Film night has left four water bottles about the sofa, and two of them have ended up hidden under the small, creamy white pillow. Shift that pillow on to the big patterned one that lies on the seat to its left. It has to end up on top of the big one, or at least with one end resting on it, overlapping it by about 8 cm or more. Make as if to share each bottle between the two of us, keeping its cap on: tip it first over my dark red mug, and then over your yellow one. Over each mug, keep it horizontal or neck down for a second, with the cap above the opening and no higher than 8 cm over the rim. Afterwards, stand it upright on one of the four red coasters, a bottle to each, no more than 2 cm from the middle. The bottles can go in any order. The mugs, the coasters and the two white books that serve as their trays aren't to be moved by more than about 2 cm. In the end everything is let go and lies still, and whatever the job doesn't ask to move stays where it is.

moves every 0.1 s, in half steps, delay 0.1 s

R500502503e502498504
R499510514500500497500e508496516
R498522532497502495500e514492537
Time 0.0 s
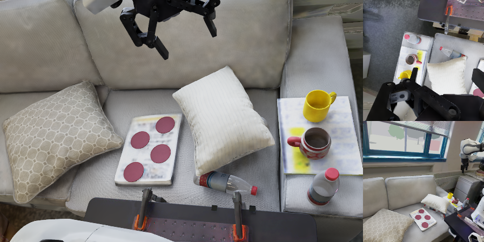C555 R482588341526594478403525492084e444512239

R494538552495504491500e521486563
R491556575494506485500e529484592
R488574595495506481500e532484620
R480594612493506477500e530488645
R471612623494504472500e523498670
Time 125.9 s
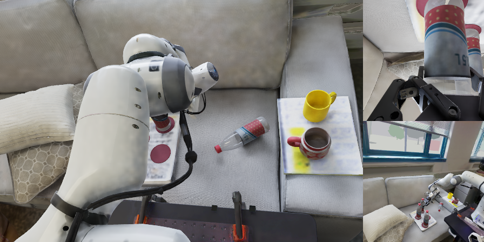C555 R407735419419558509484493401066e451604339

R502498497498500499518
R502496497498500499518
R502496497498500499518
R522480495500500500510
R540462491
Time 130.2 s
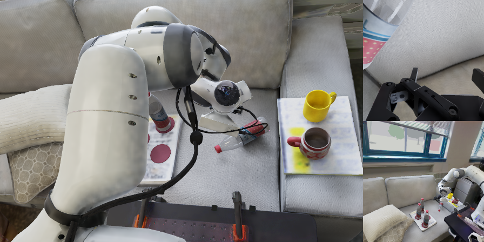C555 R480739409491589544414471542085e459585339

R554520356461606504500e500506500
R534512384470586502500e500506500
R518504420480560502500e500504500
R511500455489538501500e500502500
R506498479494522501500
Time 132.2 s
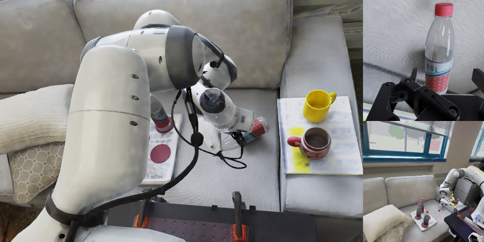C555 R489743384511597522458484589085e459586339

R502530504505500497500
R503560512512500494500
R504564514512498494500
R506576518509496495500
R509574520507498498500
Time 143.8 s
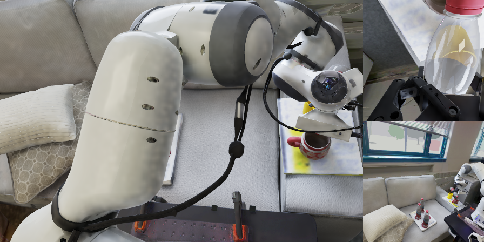C555 R565712384524587543412500548066e486571328

R509494540477504512490
R513490554473506514490
R516492569472508513490
R519498579470508512490
R526508590478508505490
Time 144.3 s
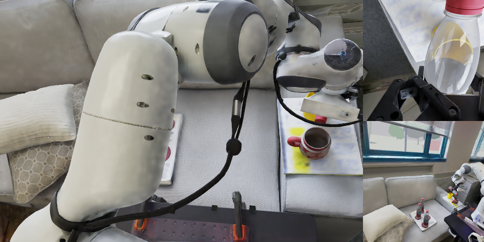C555 R565709390514594532411498546066e484572329

R529516598488506498490
R528524581494504495490
R529528582509504489490
R531528589519504482490
R527524578521504483490
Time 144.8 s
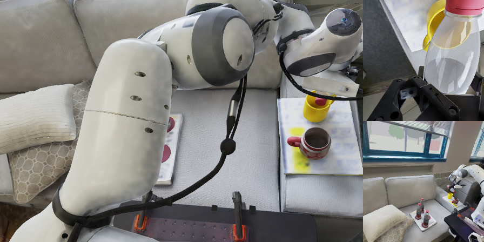C555 R569707404514595529412499548066e481581332

R523522580524502483490
R524520578527500483490
R520518562522500485490
R515516545516500490490
R510516529508500493490
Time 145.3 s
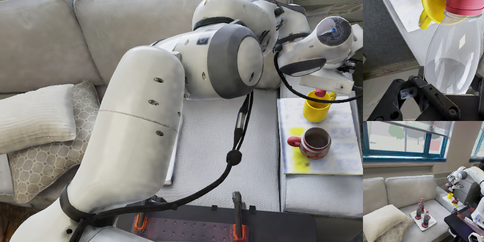C555 R572708414522589540413499549066e483587332

R505514522505500494490
R502514520504500495490
R501516518
R499516514
R500512510
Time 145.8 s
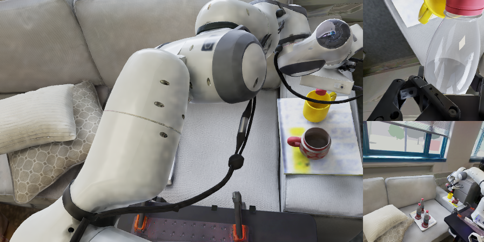C555 R573709416523588542413500549066e484590332

R501506506
hold
R502496501
R500494500
R498480496491502505490
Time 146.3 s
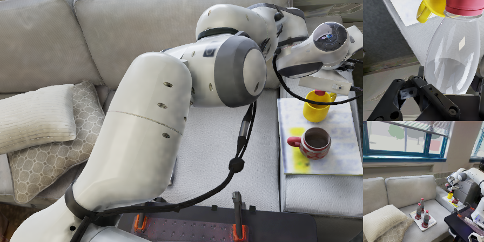C555 R573711418524587543413500548066e484593332

R497466490481502511490
R494446488468502518490
R488430486461502523490
R485418483456504526490
R488414477453506527490
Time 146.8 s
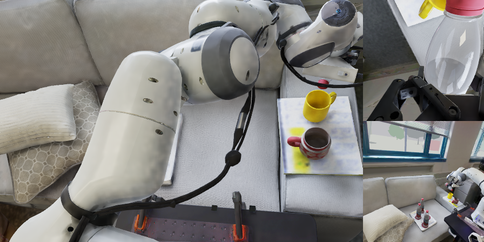C555 R574704418518593533411500546066e483591332

R491420473454506525490
R494428469454508522490
R498454473468508515490
R504478475478508508490
R507502478485508503490
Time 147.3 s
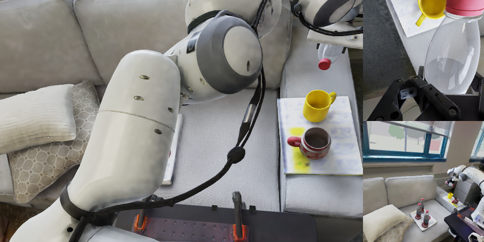C555 R571689418504599513411498546066e485588331

R504514475487508500490
R503512477487506500490
R503508477488506498490
R504500483490506500490
R503496490494504501490
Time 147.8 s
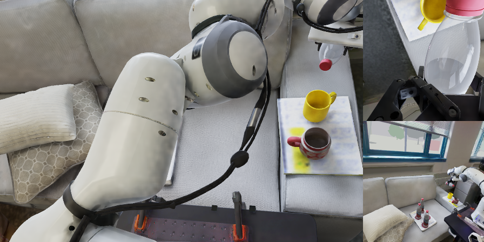C555 R572691416504600508412499547066e487590330

R502496494
hold
hold
hold
hold
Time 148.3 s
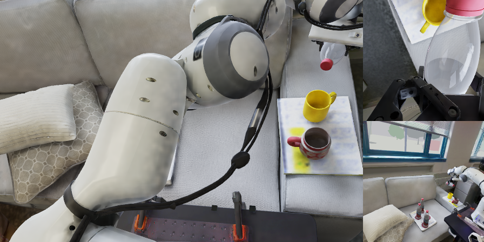C555 R572690415504600506413500549066e486591330

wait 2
R473512504499502504490e492498504
R410544510497510520490e474502513
R311588515490522541490e450508524
R200628514481534562490e420512536
R251606511484528549490e428506532
R185614491474534558490e406504538
R283568483480526541490e432494525
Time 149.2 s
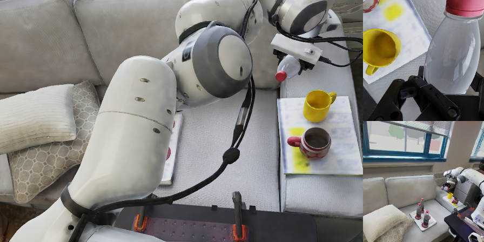C555 R536707417477597498422483560066e479595334

R198572458467536558490e412492527
R283544464473528543490e437488518
R187550437457534557490e411492521
R274532447468526541490e431490516
R192528415449530554490e405492516
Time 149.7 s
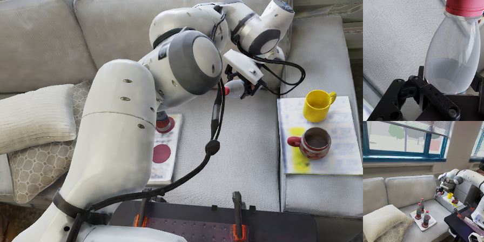C555 R486720412447584485440475576066e466597338

R280514432461524536490e427488511
R219506400445528546490e410492510
R305498424459520532490e434488506
R261486396446522539490e421490503
R254476382439522538490e415492501
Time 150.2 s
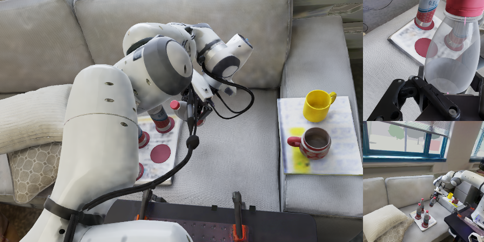C555 R439724398426561471454486588066e452599339

R313476407451518530490e434490499
R335478409453516524490e436490497
R387478433465512515490e453488498
R431476458476512511490e473484499
R468482477485512506490
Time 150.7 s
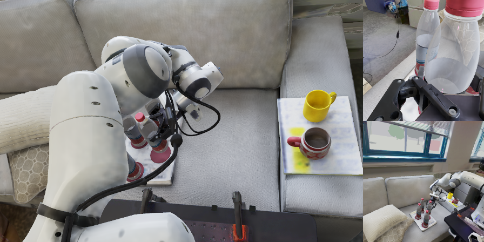C555 R406722382416538461460504591066e441601339

R488484490492510504490
R495486493495510503490
R494486495495510503490
R494486495495510503490
R497488495496508502490
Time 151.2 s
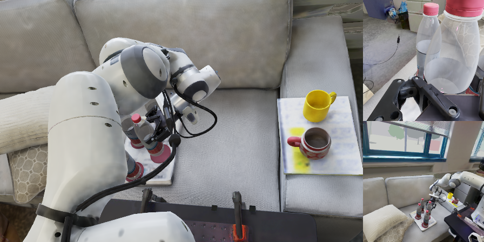C555 R404721381415535462462507592066e440601339

R498488493
R498490496
R497492498
R496496499
R496500499
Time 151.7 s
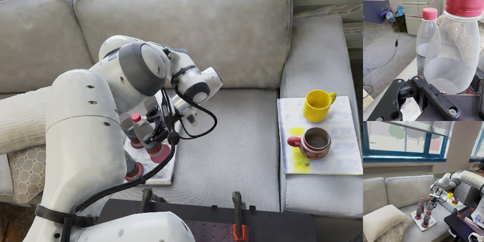C555 R404719381413533464465509593066e440599339

R496504499
R498508499
R498508499
R500508500
R502508501
